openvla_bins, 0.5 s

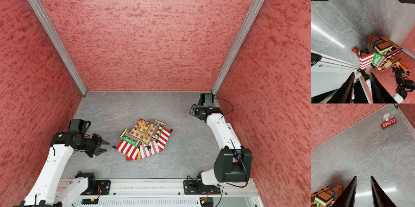R 250 53 883, -5 3 100, 92 39 4, 31. L -263 233 738, 54 36 76, 39 -91 15, 34. Camera 893, 1 -63 -77

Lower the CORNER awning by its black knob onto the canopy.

128 128 128 127 129 128 88 118 134 141 130 115 127 91
